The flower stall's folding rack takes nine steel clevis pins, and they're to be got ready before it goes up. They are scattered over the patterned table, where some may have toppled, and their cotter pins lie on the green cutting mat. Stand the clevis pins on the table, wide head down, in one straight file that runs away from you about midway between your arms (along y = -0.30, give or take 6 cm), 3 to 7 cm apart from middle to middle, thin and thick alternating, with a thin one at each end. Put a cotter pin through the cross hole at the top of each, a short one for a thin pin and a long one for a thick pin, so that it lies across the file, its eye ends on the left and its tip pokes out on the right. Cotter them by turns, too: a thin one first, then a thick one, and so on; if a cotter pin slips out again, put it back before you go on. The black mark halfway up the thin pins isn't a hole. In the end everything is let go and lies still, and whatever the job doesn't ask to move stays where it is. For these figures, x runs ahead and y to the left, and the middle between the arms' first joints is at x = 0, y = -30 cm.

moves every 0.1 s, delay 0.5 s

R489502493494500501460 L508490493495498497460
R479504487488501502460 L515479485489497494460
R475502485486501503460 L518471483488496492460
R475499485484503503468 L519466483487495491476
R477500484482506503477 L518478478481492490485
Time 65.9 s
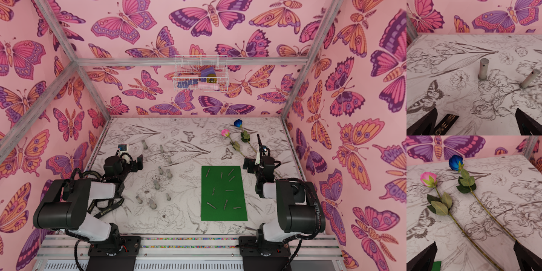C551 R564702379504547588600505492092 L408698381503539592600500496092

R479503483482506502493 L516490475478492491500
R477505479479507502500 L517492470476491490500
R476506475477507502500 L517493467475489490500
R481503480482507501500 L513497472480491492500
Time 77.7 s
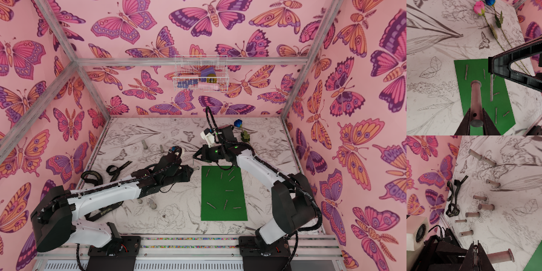C551 R486673363418554518557576531005 L485682350554564554583449477014

R501504500
R501504500
R501503500
R501502499
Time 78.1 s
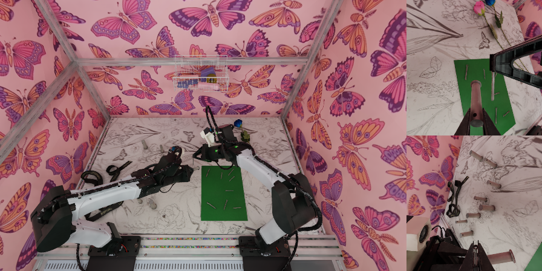C551 R486672363418554519557576532005 L485682350554564554583449477014

hold
hold
hold
R496504498
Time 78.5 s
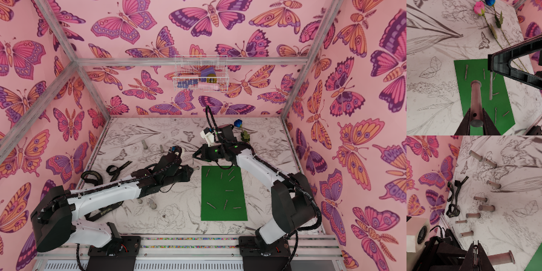C551 R486673363418554518557576531005 L485682350554564554583449477014

R492506496500499500497
R489508495
R491508497500499500497
R495510498
R498511497
R499509497
R500508498
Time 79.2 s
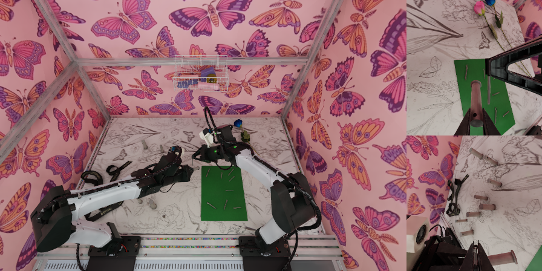C551 R484673361418554516557576532005 L485682350554564554583449477014

R500505500
R500504501
R501505500
R501504500
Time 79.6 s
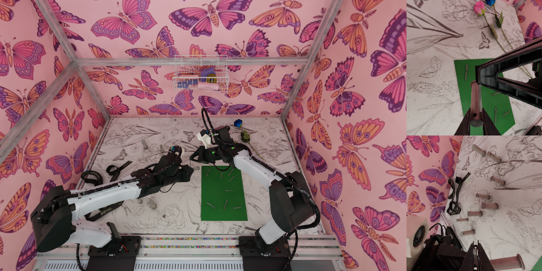C551 R483675360417554515556576532005 L485682350554564554583449477014

hold
hold
R500499498
R500500495
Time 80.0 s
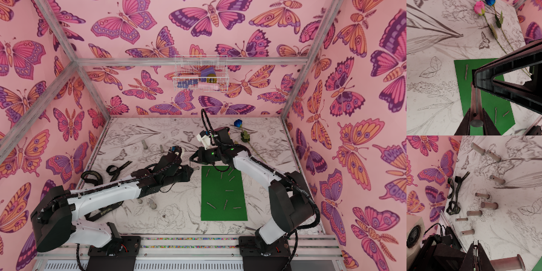C551 R483676360418555516556576532005 L485682350554564554583449477014

R501500494
R502499494
R502498494
R502497495
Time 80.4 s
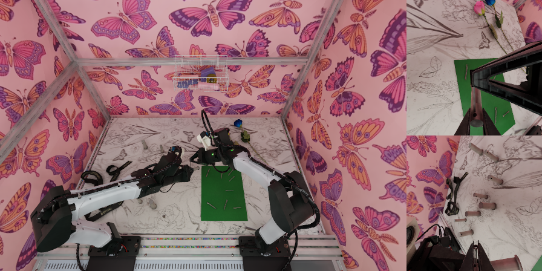C551 R483677360418555517557576531005 L485682350554564554583449477014

R502497495
R502498495
R502498495
R502498495
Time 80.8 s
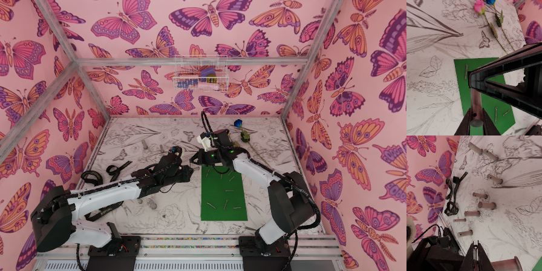C551 R483678360418554517557576532005 L485682350554564554583449477014

R501499496
R501501496
R500501498
hold
hold
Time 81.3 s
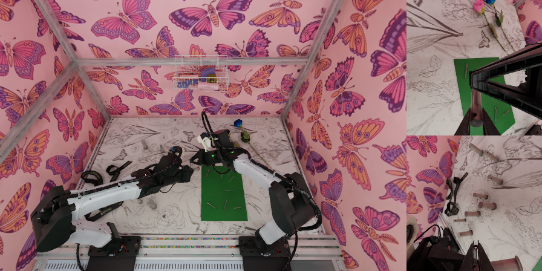C551 R483677359418554518557576532005 L485682350555564554583449477014

hold
hold
hold
R501501500502499499497 L500499500501502501490
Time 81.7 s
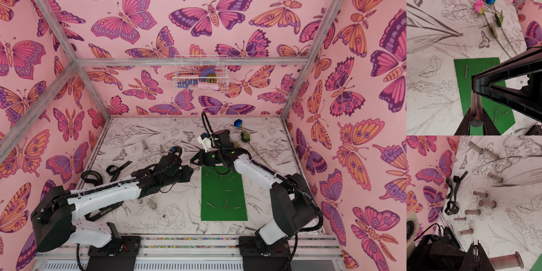C551 R483677359418555517557576531005 L485682350554564554583449477014

R502501500504498499497 L499499500503503503490
R502501499506496499497 L500500499504505504490
R501501498507496498497 L500500499505506505490
R501501498508495498497 L499500500505506506490
R501501498508496498497 L499500500506506506490
R500501498508495498497 L499500499506507506490
R500501498508496497497 L498500500506507506490
R500501498509496497497 L498500500506506506490
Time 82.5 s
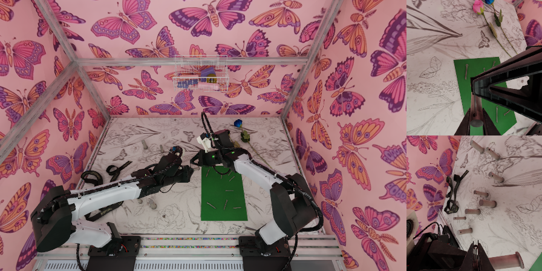C551 R483677358418554516556575536005 L486682350555564554583451474014

R500501498509496497497 L499501499506507506490
R499501499509496497497 L499501499506507506490
R499502499509496497497 L498501499506507506490
R499502499507497498497 L498501499504505505490
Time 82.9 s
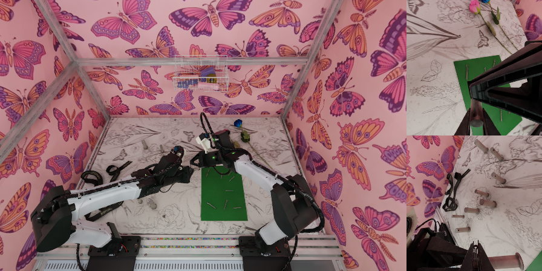C551 R483677357417554516555571543005 L486682350555564554584456467014

R500504498505499498497 L499501499503504503490
R501504498504500499497 L499502499501502502490
R501504498504501499497 L499501499
R500503498504501499497
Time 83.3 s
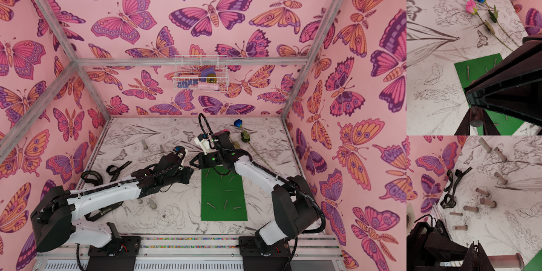C551 R483677356417554515554568550005 L486682350555564554584462460014

R500505497
R499505498
R499505498
R499505498
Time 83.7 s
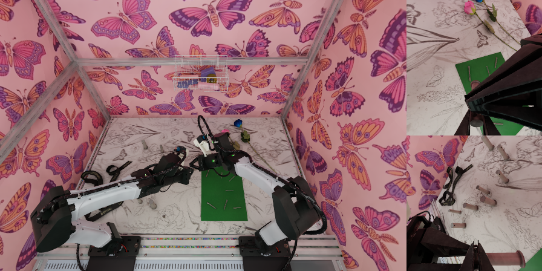C551 R483677354417554515553566553005 L485682350554564554583465458014

R499505499
R499505499
R499505499
R500505499
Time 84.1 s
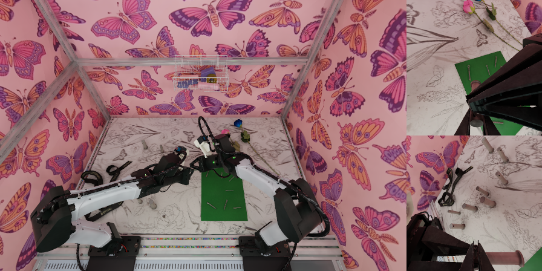C551 R483677354417554517553565554005 L486682350555565553583465457014

R500504499
R500504499
R501503499
R501503500 L501499501
R501503500 L501498501
R501503500 L501498501
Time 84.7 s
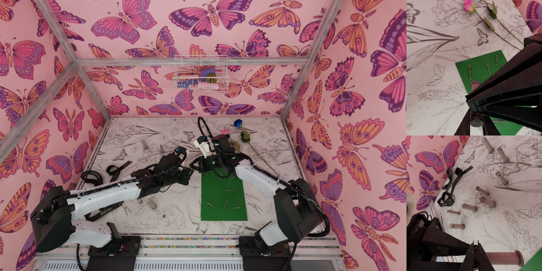C551 R483678354418554517554564555005 L485682349554565553583466457014

R501503500 L501498501
R501503500 L501498501
R501502500 L501498501
R501502499 L501498501
R501502499 L501498501
R501502500 L501498501
R501502499 L500498501
R501502499499500500515 L500498501
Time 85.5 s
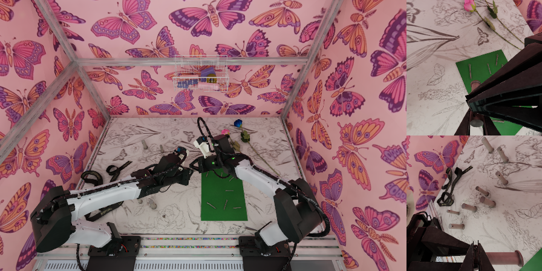C551 R483678354418554518554564555005 L485683349554565553584466457014

R501502499499500500515 L500498501
R500502499499500500512 L501498501
R497499496
R497498496
R497498496
R510493493499497498500
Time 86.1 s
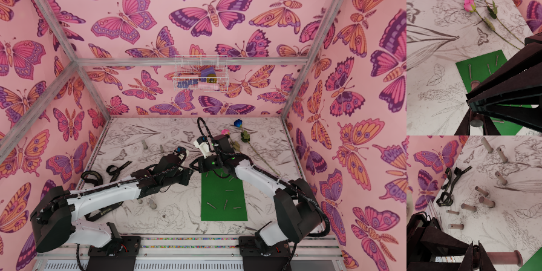C551 R484679355419555519556563554018 L485682349554565553583465457014

R524488490499497495500
R526497483500495488500
R521505480502494483500
R514514479504492479500 L497503508494495499490
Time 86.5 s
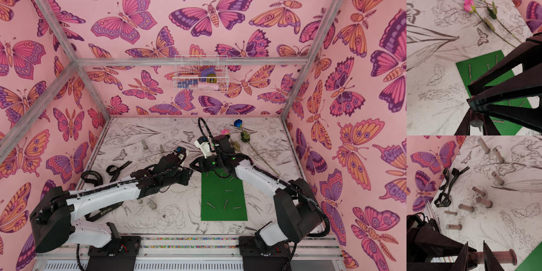C551 R484679355419555519556563554018 L485682349554565553583465457014

R513518486507493477500 L494510510485492499490
R515516495510495476500 L491517513478489500490
R515515500511495476500 L490529509472488502490
R515516502511495476500 L489538503469488503490
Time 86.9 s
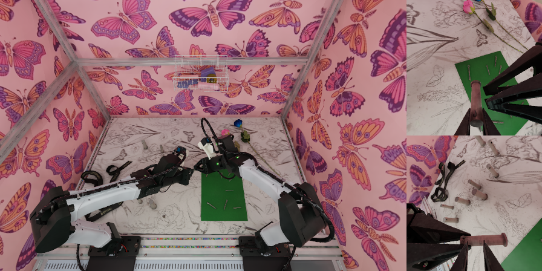C551 R490681349424563513559560554018 L486681350555562556583465457014

R515518502510495475500 L488541499467488504490
R515520502509494475500 L487540498467487503490
R514519502508494475500 L486538498467486503490
R514519503508494476500 L485538496467485503490
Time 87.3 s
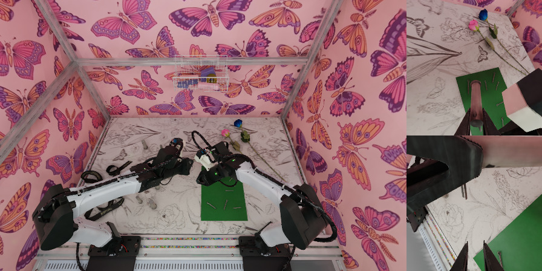C551 R493690338440580504564546562018 L485675360552561560585456471014

R514519502508494476500 L485538496467485504490
R515519501507493476500 L485539495467484504490
R514519501506493476500 L484539494467483505490
R512520504506494479500 L483539492468482506490
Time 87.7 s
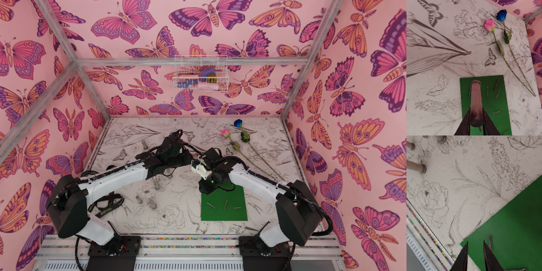C551 R496698332461592500566528570018 L483678367546570555585448495014

R510522506505494482500 L482539492468481507490
R507521511506497488500 L481539491470479510490
R504520514506500493500 L480539491471478512490
R501512516507501497500 L478539490471477514490
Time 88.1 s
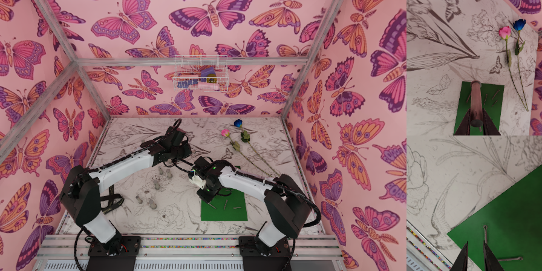C551 R500707325485599496562513577018 L482680375539578549582446520014

R501506516507502499500 L475538489471477514490
R499502515506502499500 L472538488471476514490
R500500515506502499500 L470538486470476514490
R500500514506502499500 L470538484469476513490
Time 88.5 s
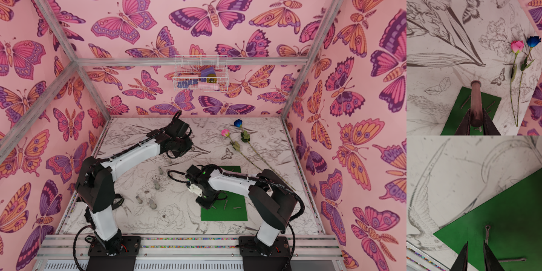C551 R503715323499600493558506581018 L481683382530584544575450544014

R500500514505502499500 L471538483469476512490
R500500512504501499500 L470538481468475511490
R500499509503501500500 L470538479468475510490
R498498507 L472542474470479509490
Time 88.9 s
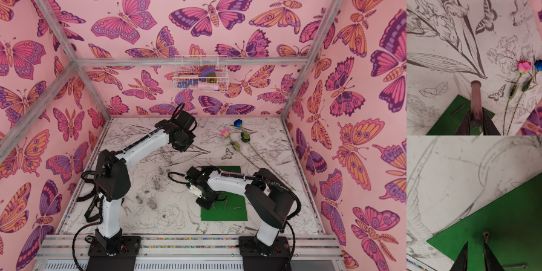C551 R503716323500600495558505581018 L480685390519590539563458565014

R498497505 L473547468472483508490
R498497504 L477544461474489509490
R498497502 L483542461475494508490
R498497501 L486544461475498508490
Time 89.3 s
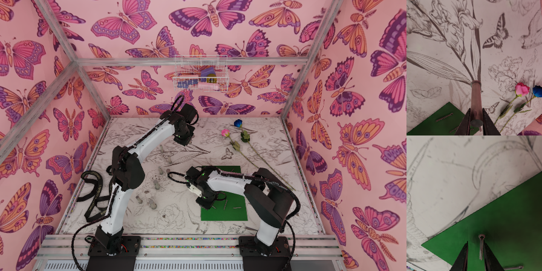C551 R503717325502600498558501581018 L478687398511594533544466583014

R498498500 L487546461474500508490
L487541462476500507490
L486536463477500506490
L486532463478500506490
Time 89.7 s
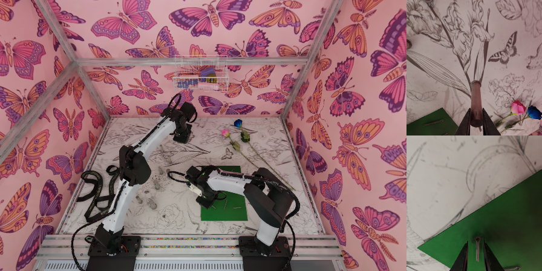C551 R503717326501600499559500581018 L474691400507596528532471590014

L486535463477501506490
L487537463477501507490
L487540462476501507490
L487537462477501507490
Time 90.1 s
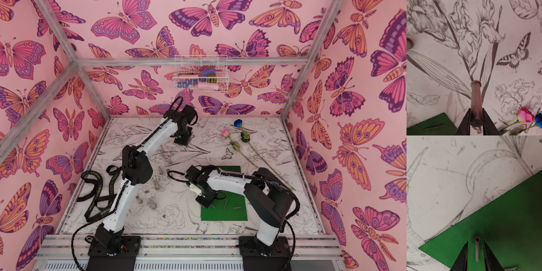C551 R503717326501600499559500581018 L474696399506597524531476592014

L487531463478501506490
L487526463479501506490
L487525463480501507490
L487525463480501507490
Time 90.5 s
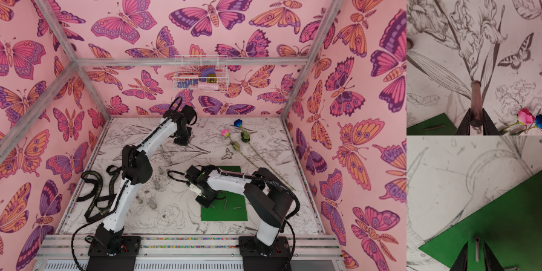C551 R503717326501600499559500581018 L474699399506597522531478592014

L487525463480501507490
L488524465481501507490
L487520467483501507490
L488512472486501506490
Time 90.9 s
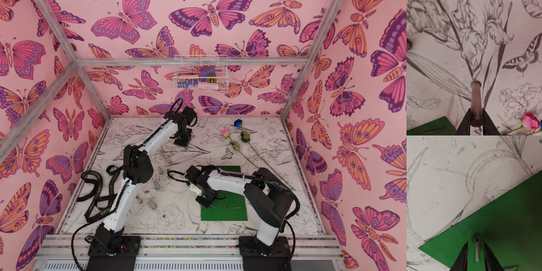C551 R503717326501600499559500581018 L474700399506598520531479593014

L489504477490501505490
L491500483493500504490
L493500488495500503490
L495497492497500502490
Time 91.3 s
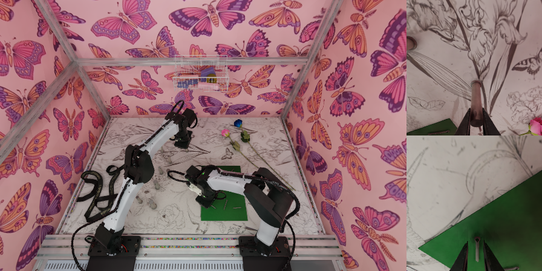C551 R503717326501600499559500581018 L473705396505599512531487594014

L497497496
L499496498
L500496500
L500496501
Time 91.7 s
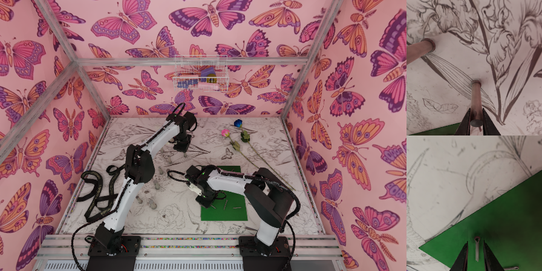C551 R503716326501600500559500581018 L471707391502600505532495595014

L500497502
L500497502
L501497501
L501497501
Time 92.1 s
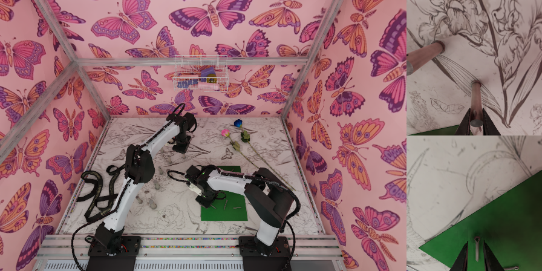C551 R503716326501600500559500581018 L470707390500600502532498595014

L501497501
L500497502
L500496502
R500502502 L500498500
R500504503 L500500498500500500490
R499505503
R499507503
R499507502
R500507502
R500507501 L500500501500500500514
R501507501 L500500501500500500513
